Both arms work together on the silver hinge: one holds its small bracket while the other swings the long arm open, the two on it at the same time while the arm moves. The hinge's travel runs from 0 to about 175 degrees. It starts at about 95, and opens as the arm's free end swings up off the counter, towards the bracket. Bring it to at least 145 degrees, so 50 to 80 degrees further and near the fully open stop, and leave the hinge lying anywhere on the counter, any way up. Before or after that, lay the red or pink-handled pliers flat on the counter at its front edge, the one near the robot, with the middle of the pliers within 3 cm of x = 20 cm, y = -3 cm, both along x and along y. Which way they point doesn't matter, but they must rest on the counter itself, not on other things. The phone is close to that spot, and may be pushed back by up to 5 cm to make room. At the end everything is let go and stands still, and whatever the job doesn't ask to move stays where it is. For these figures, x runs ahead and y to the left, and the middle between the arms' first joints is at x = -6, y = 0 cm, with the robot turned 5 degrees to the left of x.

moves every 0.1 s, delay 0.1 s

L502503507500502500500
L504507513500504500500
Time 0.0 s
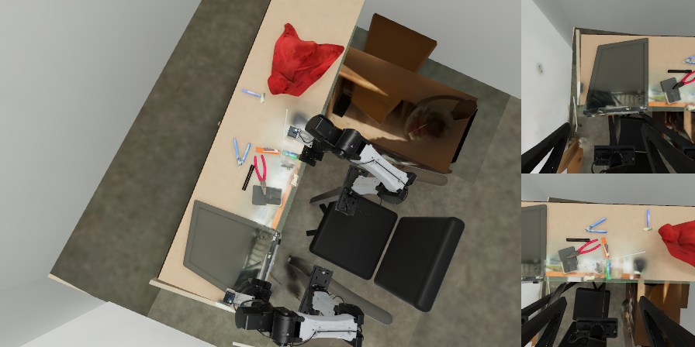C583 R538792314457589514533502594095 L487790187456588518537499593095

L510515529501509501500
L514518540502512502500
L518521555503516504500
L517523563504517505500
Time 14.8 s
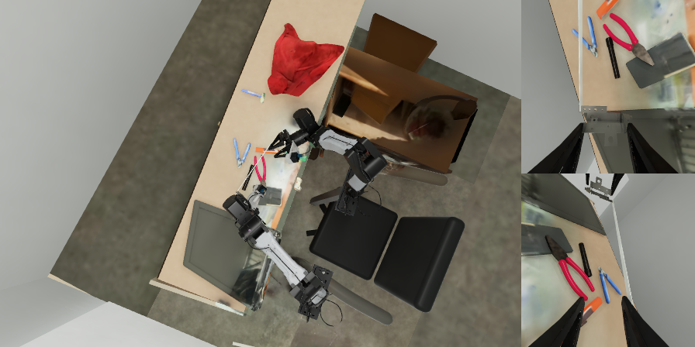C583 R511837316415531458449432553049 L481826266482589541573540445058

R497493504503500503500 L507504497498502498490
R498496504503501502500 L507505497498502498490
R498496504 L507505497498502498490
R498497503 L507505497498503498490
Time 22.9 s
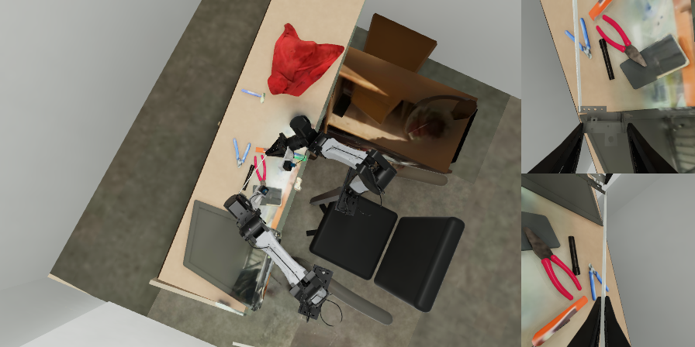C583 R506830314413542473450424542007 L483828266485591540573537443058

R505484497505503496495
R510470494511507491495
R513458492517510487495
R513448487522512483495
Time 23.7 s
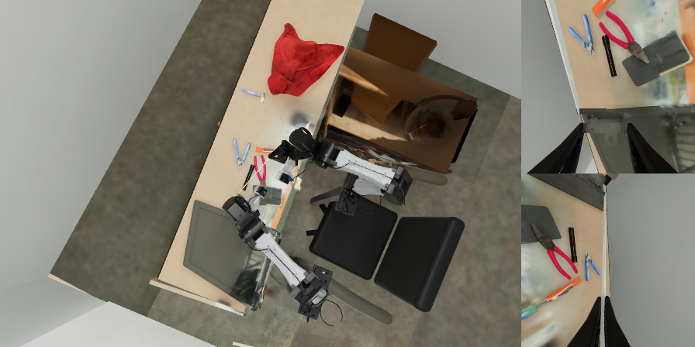C583 R508812307422562498440425528006 L482826264484590540574538444058

R512453473524517479495 L505503504
R508458474523517481495 L504503505
R505463475523516482495 L504502506
R504472481519514486495 L504502506501503499490
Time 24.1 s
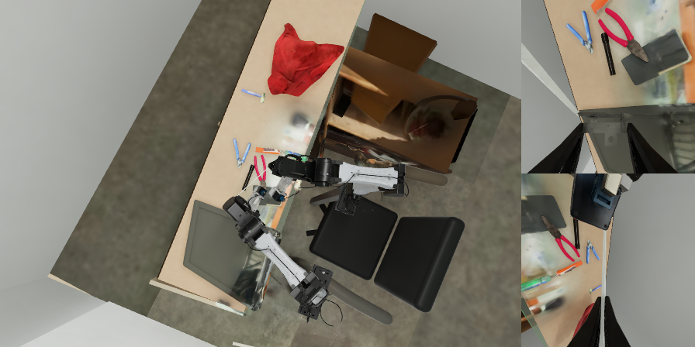C583 R508795295439575527426435517007 L482827263483591538575537445058

R505478487516512489495 L503501506501503500490
R507486497510509494495 L503500506501503500490
R508490503507507498495 L502498505502503501490
R507492505505504500495 L500497504
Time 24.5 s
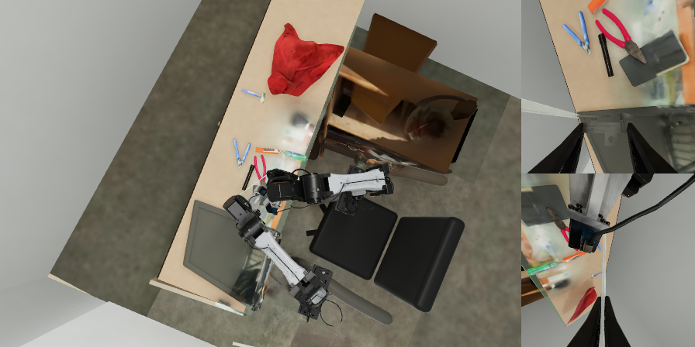C583 R508790290451577541420442515007 L483828264485591538575535444058

R504492504504503501495 L497496501
R503492504504502501495 L497495501
R503492504504502501495 L497495501
R502493504504501501495 L496496500
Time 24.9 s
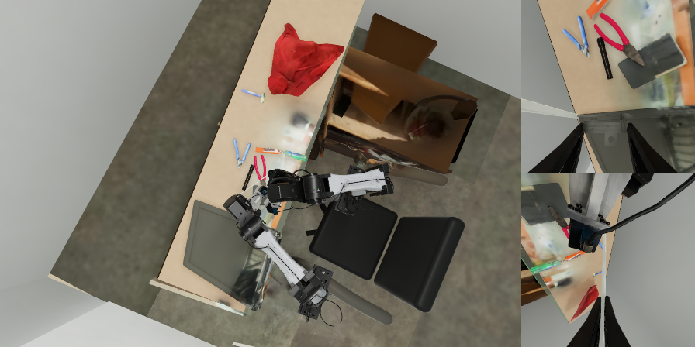C583 R509790290453577542420442516007 L484828265486591539574535442058

R501494503503501501495 L497497498
R500495503 L497498497
R500496502 L497498495
R500497502 L497499494498498501490
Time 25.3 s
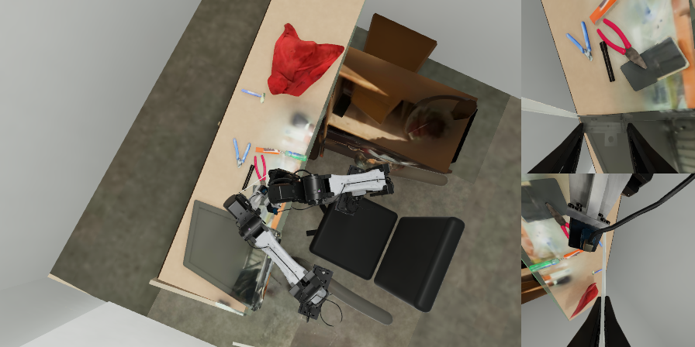C583 R509789290453576544421441516007 L483828266487590541573537443058

R500498501 L497499494497498501490
R500498501 L497500494497498501490
R500498502 L498500494497498501490
R500499502 L498500494498498501490
R500499502 L499500495
R500499502 L499501495
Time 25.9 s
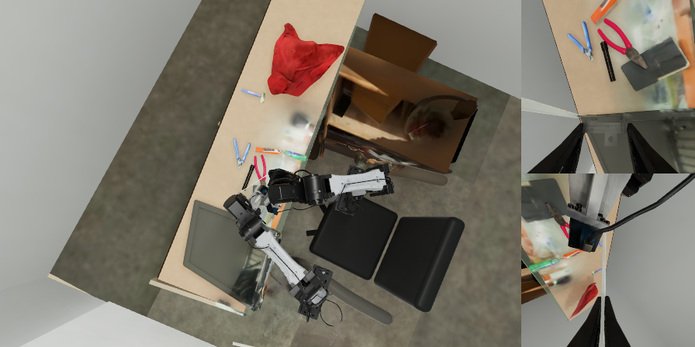C583 R509789290452576544421441516007 L483827266486590541573538443058

R500500502 L499501496
R501500502 L500502497
L500502497
L500502497
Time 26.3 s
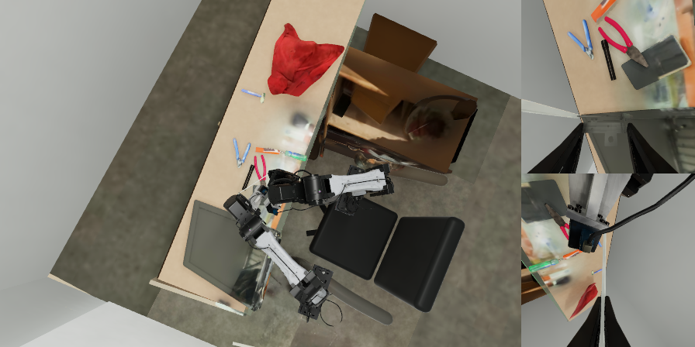C583 R509789290452576544421441516007 L483827266485590541573538443058

L501502498
L501502498
L501502498
L501502498
L501502498
L501502499
L501502499
L501502500
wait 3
L500501500500500499523
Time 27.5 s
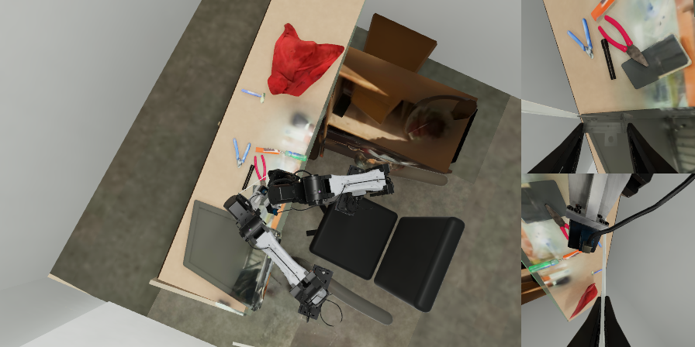C583 R508789289452576544421441515007 L483827266484590540573538443058

L500501500500500499523
L500501500500500499520
R500501497 L499498505
R500501496497499500495 L498498505
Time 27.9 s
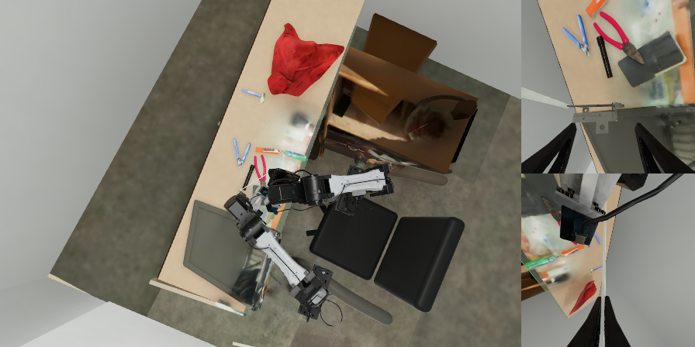C583 R509788291452574547421441514007 L484828264485591538573536442079

R500500496497499500495 L498498505
R500500496497499500495 L498498505
R500501496497499500495 L499498505
R500501496497499500495 L496498496
R500500496 L493497486
R502504503496500501495 L495498474
R505508509495502502495 L500498463
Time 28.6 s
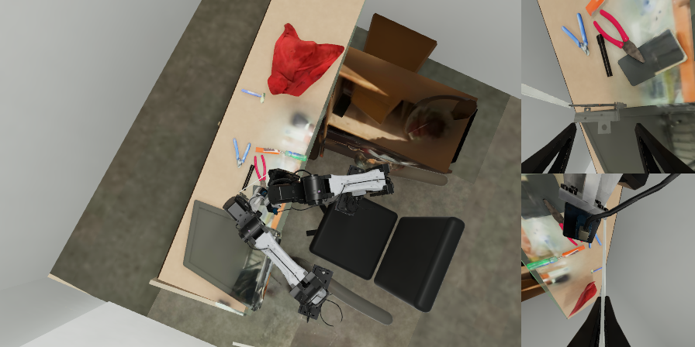C583 R509789290452575545421441514007 L483829262486592537574535442079

R510518522492505505495 L518496471503502502488
R511525530490506507495 L534494484504503503488
R512534542485509511495 L545497497505503503482
R511538549482510515495 L550502504504502502488
